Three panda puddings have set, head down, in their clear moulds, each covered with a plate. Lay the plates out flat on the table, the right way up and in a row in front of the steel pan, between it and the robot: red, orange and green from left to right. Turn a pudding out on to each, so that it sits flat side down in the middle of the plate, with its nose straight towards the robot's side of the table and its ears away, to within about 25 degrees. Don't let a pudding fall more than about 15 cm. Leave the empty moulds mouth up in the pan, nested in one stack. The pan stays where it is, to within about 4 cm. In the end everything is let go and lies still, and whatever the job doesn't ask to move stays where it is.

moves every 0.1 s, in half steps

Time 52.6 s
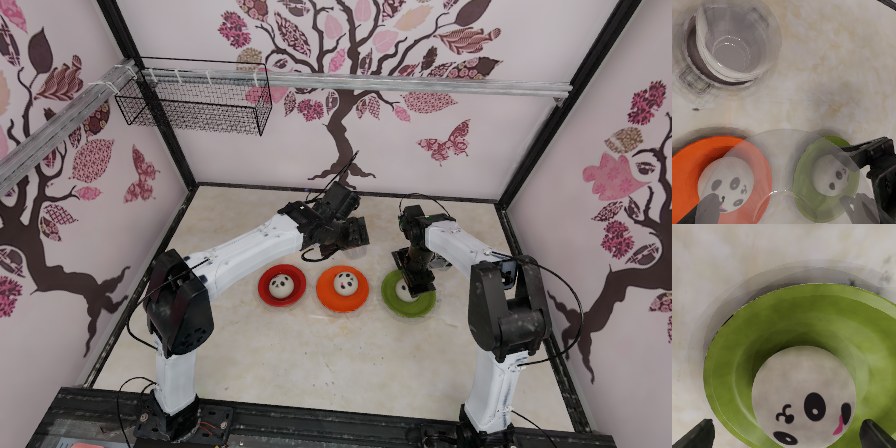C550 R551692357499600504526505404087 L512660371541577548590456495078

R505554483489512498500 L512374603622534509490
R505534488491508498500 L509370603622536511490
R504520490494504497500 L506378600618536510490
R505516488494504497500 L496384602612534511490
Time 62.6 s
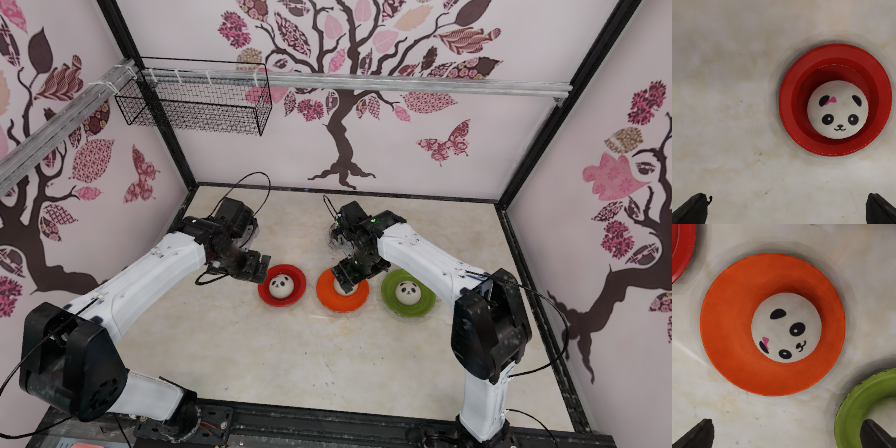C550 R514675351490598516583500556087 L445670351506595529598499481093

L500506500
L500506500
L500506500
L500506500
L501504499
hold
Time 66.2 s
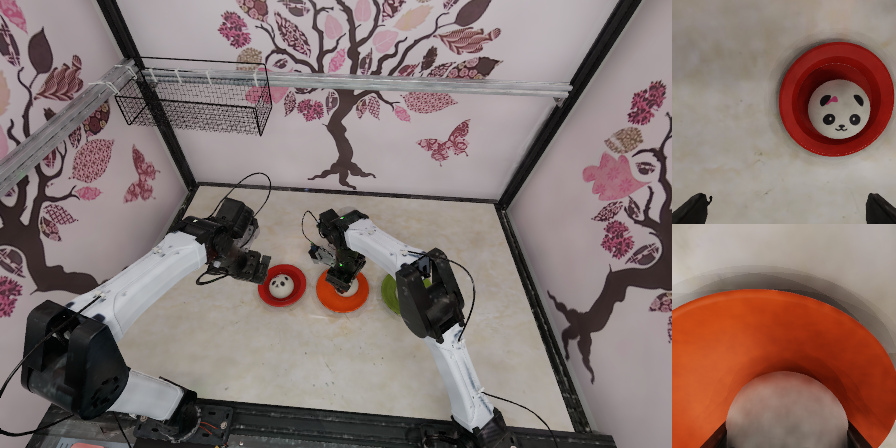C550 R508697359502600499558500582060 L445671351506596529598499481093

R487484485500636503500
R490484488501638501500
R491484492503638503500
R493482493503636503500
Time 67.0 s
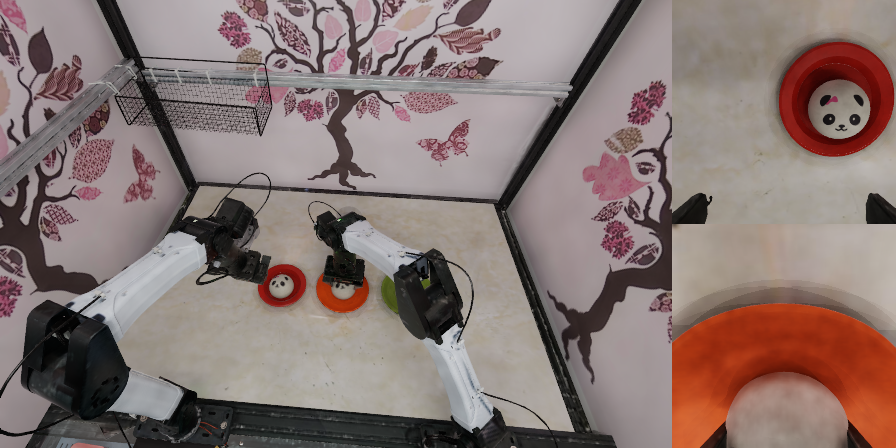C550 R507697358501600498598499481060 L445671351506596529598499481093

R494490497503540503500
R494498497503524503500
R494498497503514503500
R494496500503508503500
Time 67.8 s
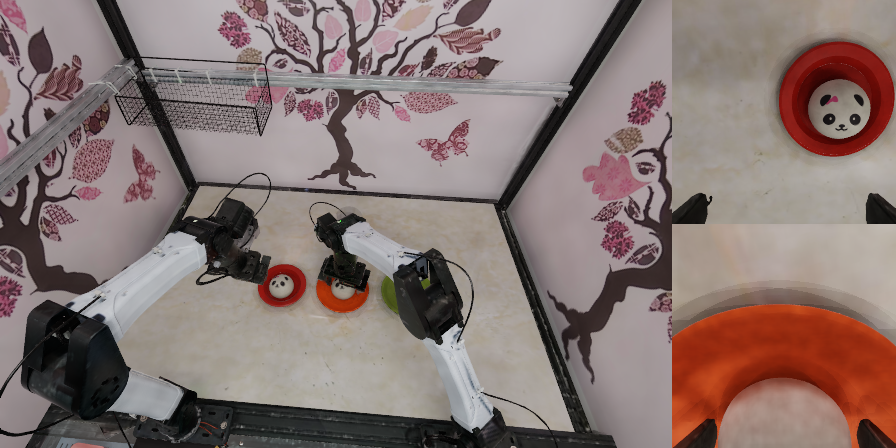C550 R507698357501600497595498468084 L445671351506596529598499481093

R498406496510472504509
R504388490516440504509
R506390484530402506506
R505392486541378508500
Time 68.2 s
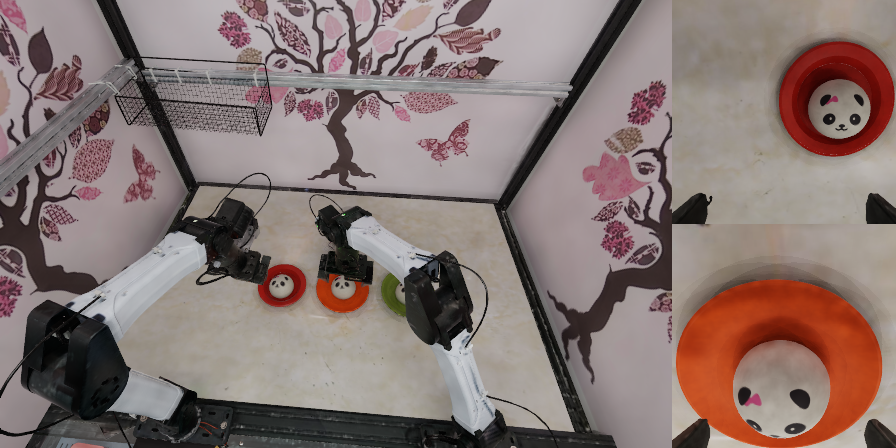C550 R508687355499600502600501494093 L445671351506596529598499481093

R510404480543374509500
R508414483543378509500
R508430488536406508500
R508442491529432507500
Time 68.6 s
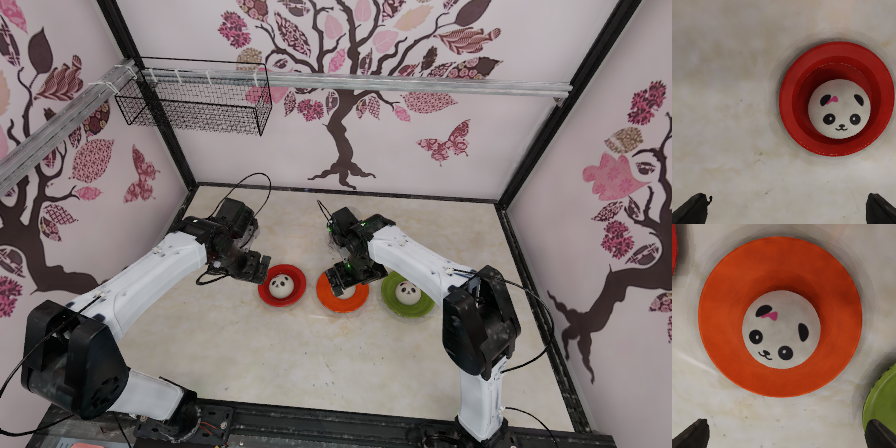C550 R512678348492599512589501545093 L445671351506596529598499481093

R499456501522458509500
R495466506515476508500
R491470510512486508500
R491470510512492508500
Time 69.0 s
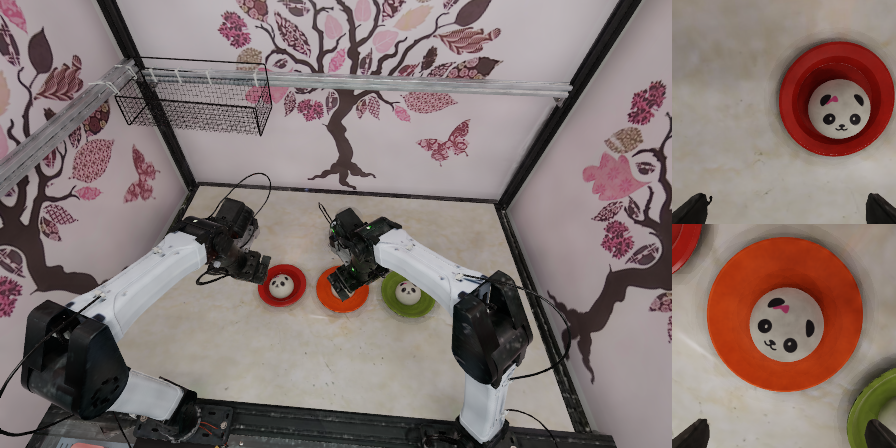C550 R513677348491598515582499557093 L445671351506596529598499481093

R492470509510494509500
R492470509509496508500
R495472506507498507500
R496480504506500505500
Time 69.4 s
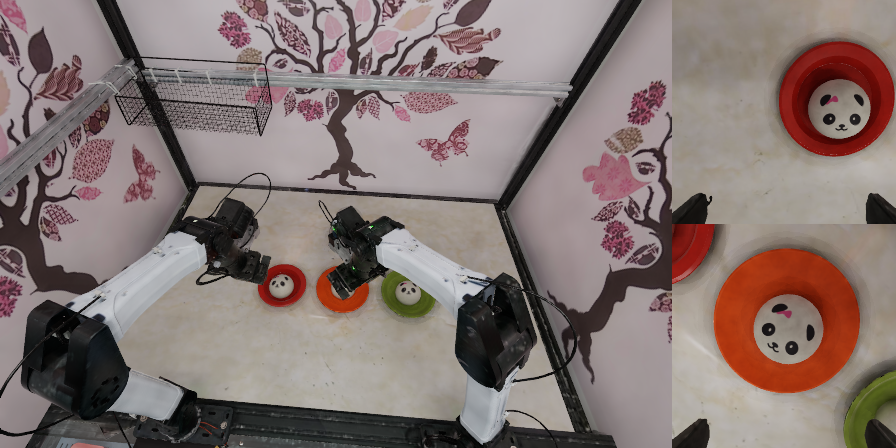C550 R512675348488598518581499558093 L445671351506596529598499481093

R496486504
R497494503
hold
hold
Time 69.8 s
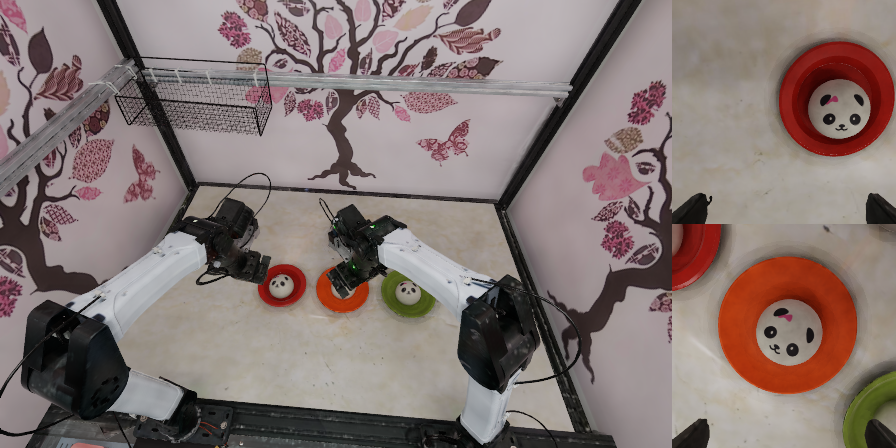C550 R511674349487597519581499559093 L445671351506596529598499481093

hold
hold
hold
hold
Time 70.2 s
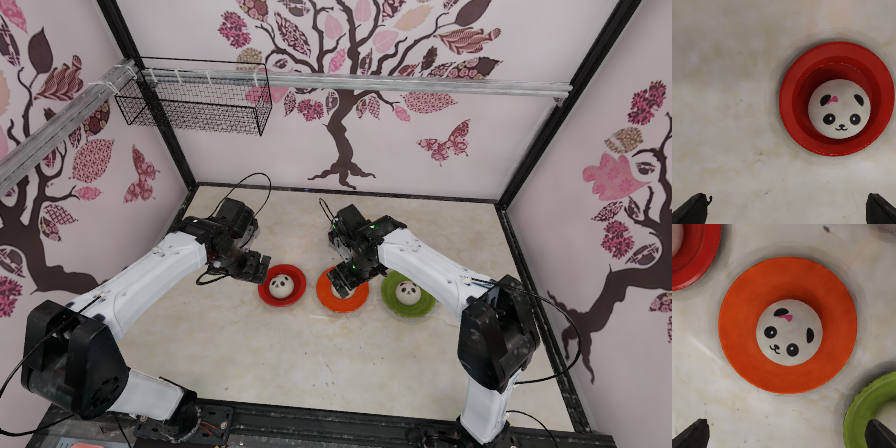C550 R511674349487597519581499559093 L445671351506596529598499481093

hold
hold
hold
hold
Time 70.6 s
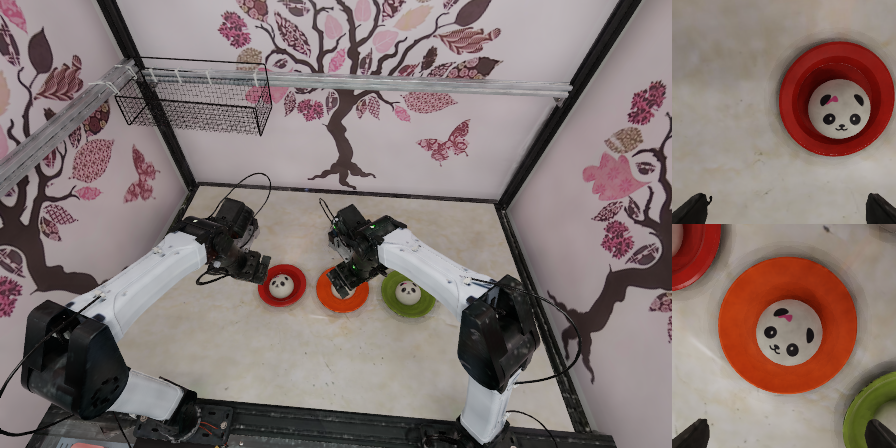C550 R511674349487597519581499559093 L445671351506596529598499481093

hold
hold
hold
hold
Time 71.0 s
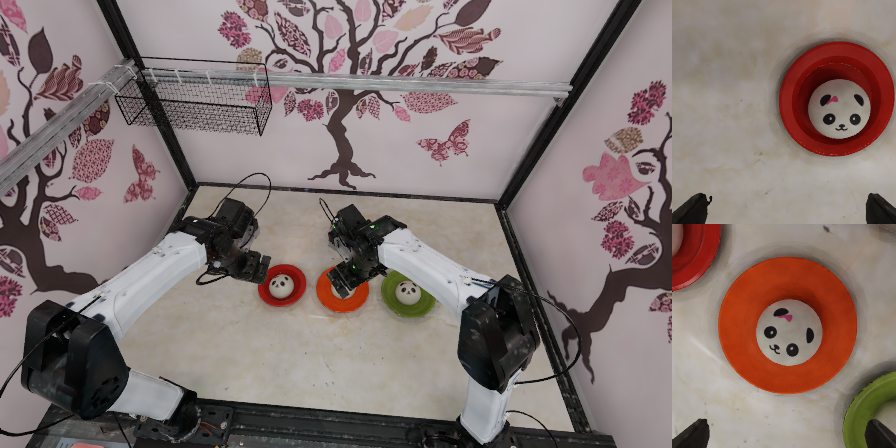C550 R511674349487597519581499558093 L445671351506596529598499481093

done
